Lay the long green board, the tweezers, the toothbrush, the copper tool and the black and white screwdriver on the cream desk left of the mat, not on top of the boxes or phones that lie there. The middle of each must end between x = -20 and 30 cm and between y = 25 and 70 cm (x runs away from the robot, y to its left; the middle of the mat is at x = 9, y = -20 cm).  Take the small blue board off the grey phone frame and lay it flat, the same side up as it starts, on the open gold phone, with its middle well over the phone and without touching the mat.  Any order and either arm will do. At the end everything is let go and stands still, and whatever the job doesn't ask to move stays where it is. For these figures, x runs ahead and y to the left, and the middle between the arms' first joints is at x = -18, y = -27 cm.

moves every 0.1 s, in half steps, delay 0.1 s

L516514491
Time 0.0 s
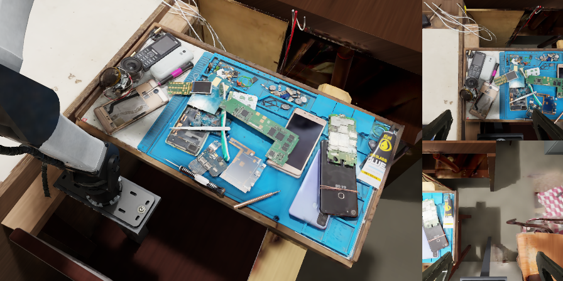C562 R624608294525587543588498453093 L469608378524587543588499453094

L530528485
L563556469497524503500
L581566461499544503500
L597576456498566505500
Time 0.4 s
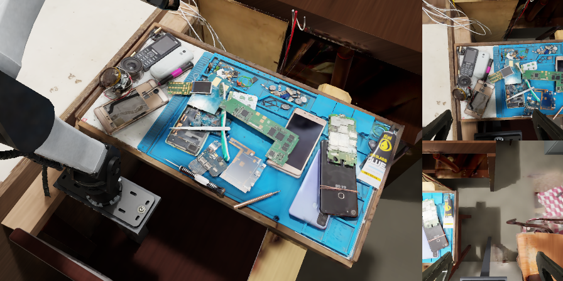C562 R624608294525587543588498453093 L475616374525590536584499446094

L605580457498580505500
L608578458498592505500
L609580460499596507500
L607582460499598509500
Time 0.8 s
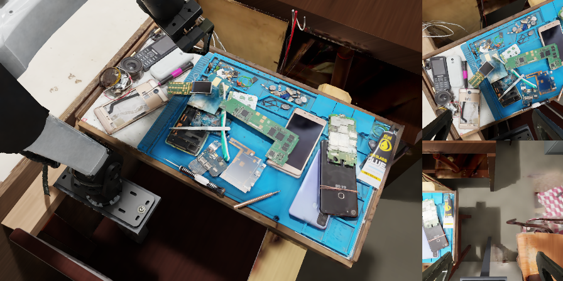C562 R624608294525587543588498453093 L490630366531593520557499418094

L605582457499600509500
L603584456501602508468
L600586455502602510468
L599594451504602509483
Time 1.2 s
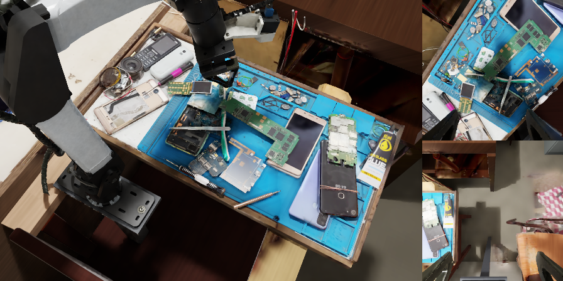C562 R624608294525587543588498453093 L506644359528596502510499400071

L600598450507602510500
L590592457507590506500
L582586467508578503500
L561564485508556499500
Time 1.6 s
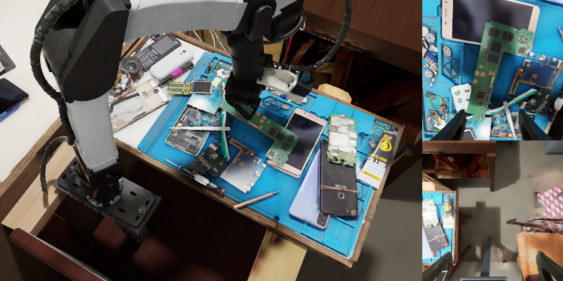C562 R624608294525587543588498453093 L520662350518598489462497408062

L546550495509542496500
L529526501507526495500
L517512504505516496500
L507504501502508499500
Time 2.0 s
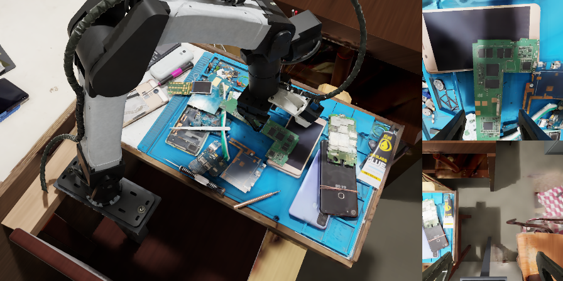C562 R624608294525587543588498453093 L527670349516598489444500417062

L503504497501506502500
L500504496
L500504496
L501504497
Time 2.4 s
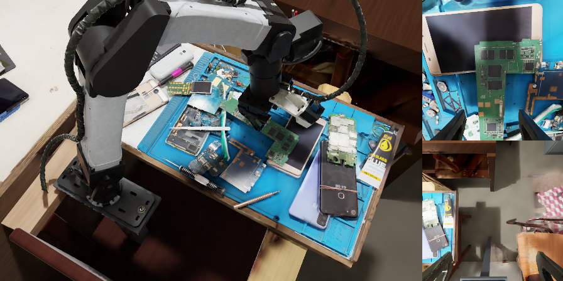C562 R624608294525587543588498453093 L527670349517598490443501418062

hold
hold
L501496497
hold
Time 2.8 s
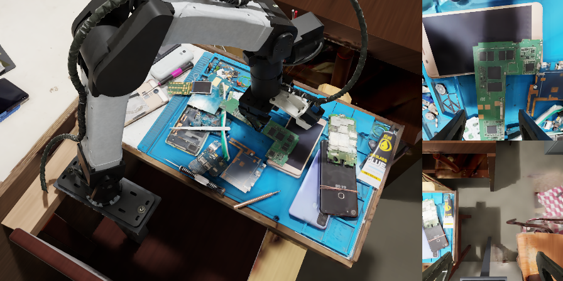C562 R624608294525587543588498453093 L528671349516598490442501419062

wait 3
L499510503
L502522504498496501500
L501534502
L498546501
L496546502
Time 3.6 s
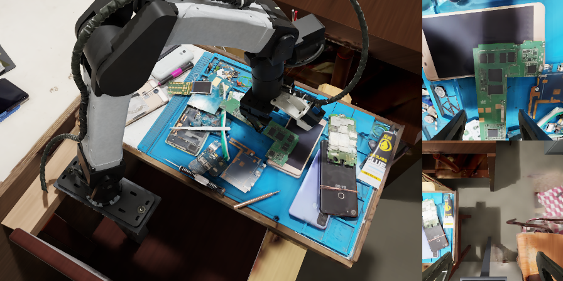C562 R624608294525587543588498453093 L528672349516598489441501419062

L496542500
L496530502
L498524501
L496518500
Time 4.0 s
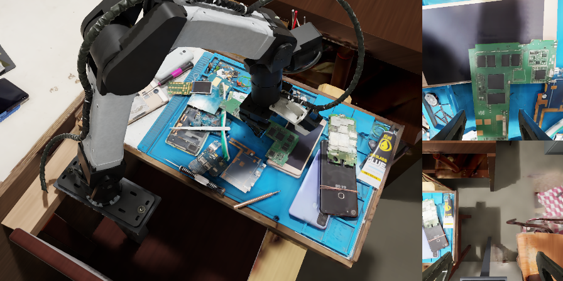C562 R624608294525587543588498453093 L528676349516598489441500419062

L493518499
L493516499
L492516497
L492516497
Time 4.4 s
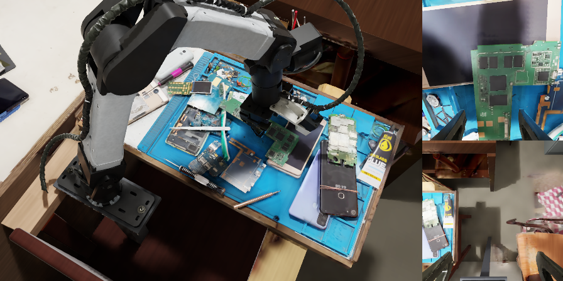C562 R624608294525587543588498453093 L529677349516598490441501419062

L493516499
L493512499
L496508500
hold
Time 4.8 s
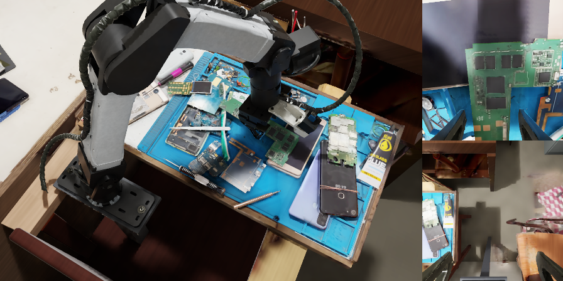C562 R624608294525587543588498453093 L528678349515598489442500419062

hold
hold
L499498498499498498468
L499498498499500498468
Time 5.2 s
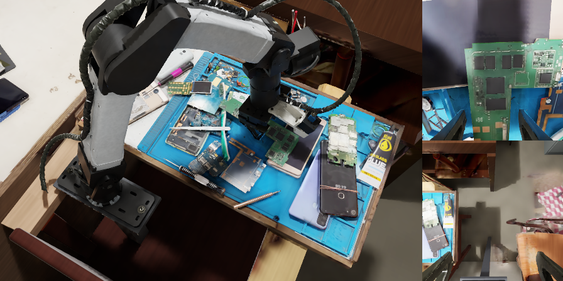C562 R624608294525587543588498453093 L528679349515598489442500418055

L501498497500500500483
L501496497500500500491
L502496499499500498491
L500496500500500500491
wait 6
L503496501
L503496501
L503496501
L503498501
L503498501
L501498502
L501498502
L503498501
hold
hold
hold
hold
hold
L499478503
L498456505
L474422524501484497490
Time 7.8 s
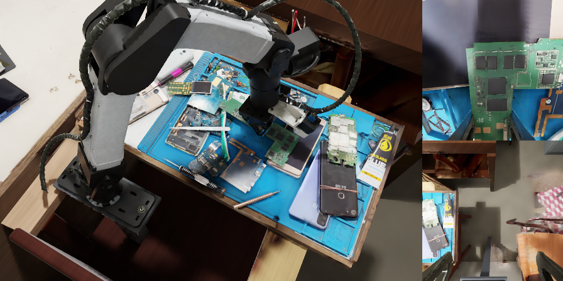C562 R624608294525587543588498453093 L528678349515598489442500418039

L448396540501472497490
L402408571500448500490
L374434591498432505490
L354474600495420509490
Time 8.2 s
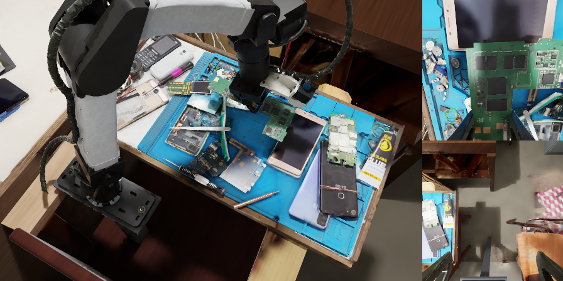C562 R624608294525587543588498453093 L521663358522597495458505410039

L343504596491416510490
L343518591491412510490
L349514595495408509490
L357508598497406508490
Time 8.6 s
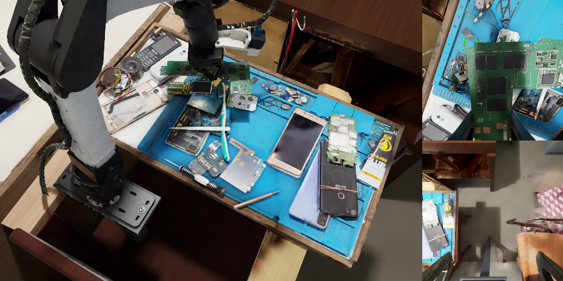C562 R624608294525587543588498453093 L497661375521598501504501400039

L360506600499406507490
L363506602499404507490
L367508610498404505490
L363514611496402506490
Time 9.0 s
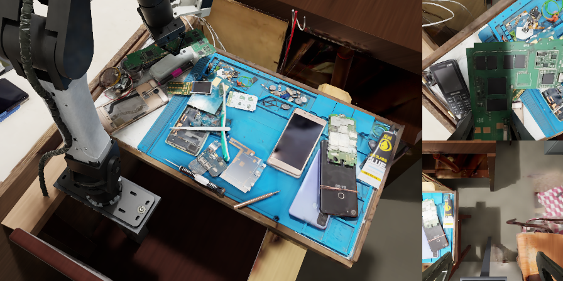C562 R624608294525587543588498453093 L474660391517598511553500415039

L359518608494402507490
L355516608494404507490
L355516608493404505490
L356528601493410505490
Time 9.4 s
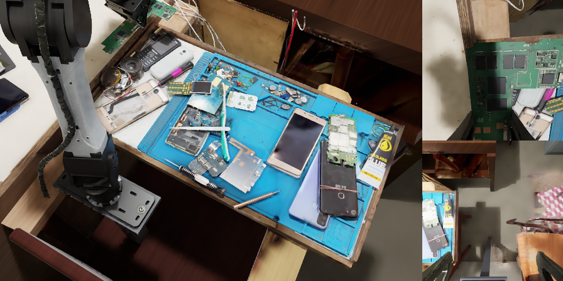C562 R624608294525587543588498453093 L452660411509598518588500452039

L361540592491414504490
L386570569488426503490
L407590553488436503490
L439602526488456503490
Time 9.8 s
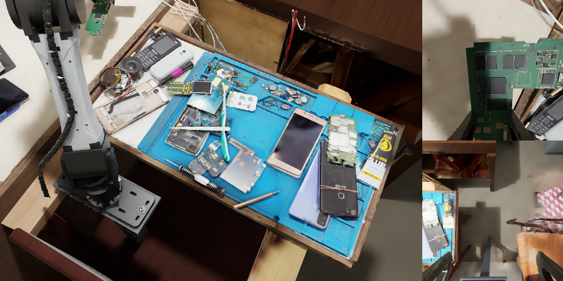C562 R624608294525587543588498453093 L432664427502598520600500492039

L459600520493472505490
L472580516499484507490
L479568511499492507490
L482558503498494505490
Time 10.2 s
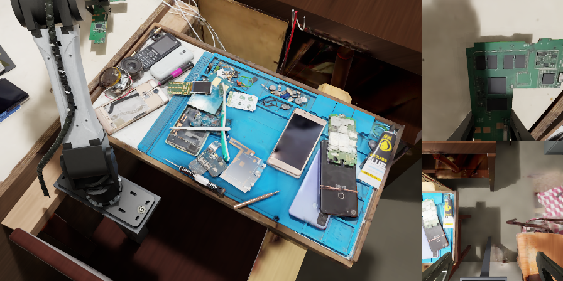C562 R624608294525587543588498453093 L428675430500599517600499507039

L482550499496496506490
L482544495496498506517
L483538496494498507517
L484538494493498505513
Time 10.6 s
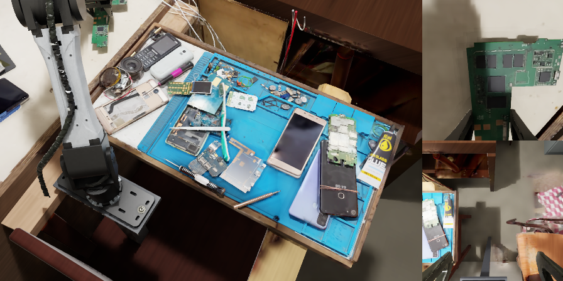C562 R624608294525587543588498453093 L428677431500598518600499508049

L483536492493498505500
L483536492493498505500
L485532491493498505500
L490524491495500504500
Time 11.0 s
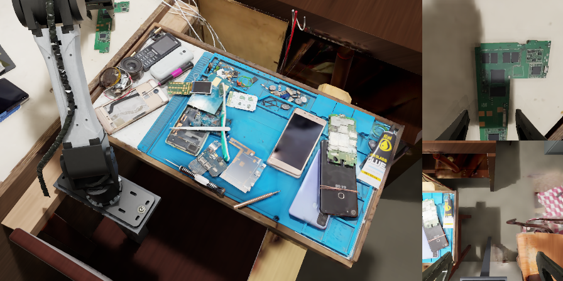C562 R624608294525587543588498453093 L427679431499598517600500508055

L494510496
hold
hold
hold
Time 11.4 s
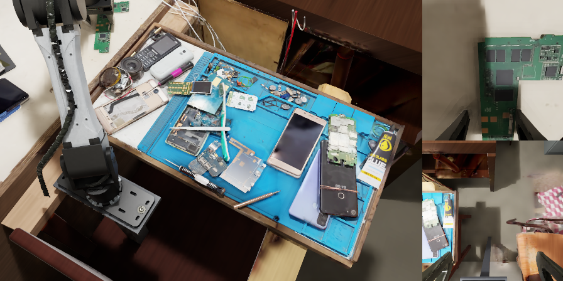C562 R624608294525587543588498453093 L426682430497599516600501509055

hold
L502478499
L504458498
L518418481500516500500
L532382469502530499500
L567372432504550498500
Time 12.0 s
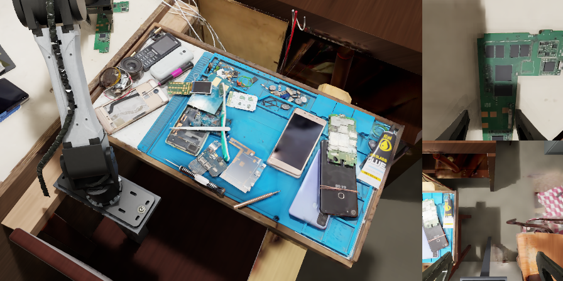C562 R624608294525587543588498453093 L426680428498599513600502506055

L592372406508562499500
L622410380506576498500
L635448374503582497500
L632476376502586495500
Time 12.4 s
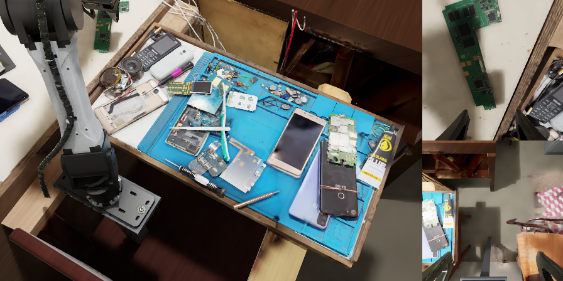C562 R624608294525587543588498453093 L438665413500599515598503479055

L625484381506588493500
L623478386509590492473
L625474390511590491473
L626474389511590491484
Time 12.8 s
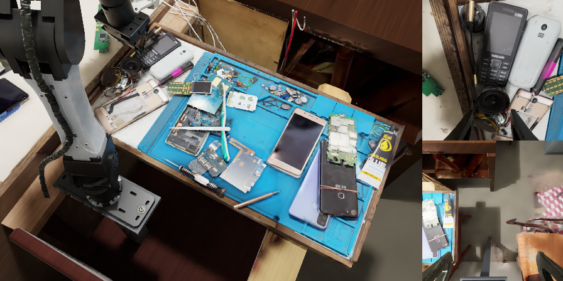C562 R624608294525587543588498453093 L456665391507599510579501439036

L626480383509590490500
L623486377505586491500
L621488376502582490500
L615494378502574490500
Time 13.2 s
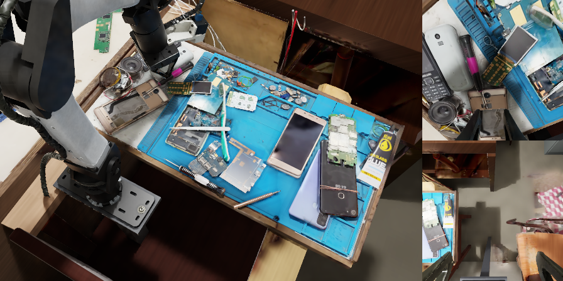C562 R624608294525587543588498453093 L475663373513599508543502410028

L609500379501568491500
L593510392501554491500
L583516410499544492500
L558522438500526489500
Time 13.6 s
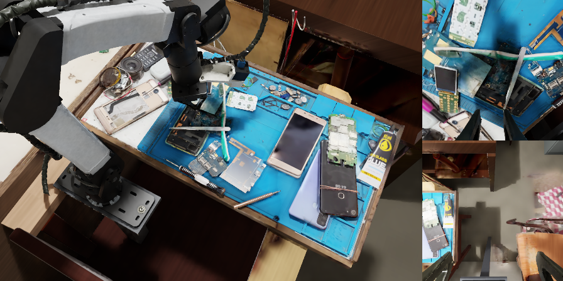C562 R624608294525587543588498453093 L491666354515599502506501400028

L544526459500516489500
L527520477499506492500
L520508487497502493500
L518498490497500493500
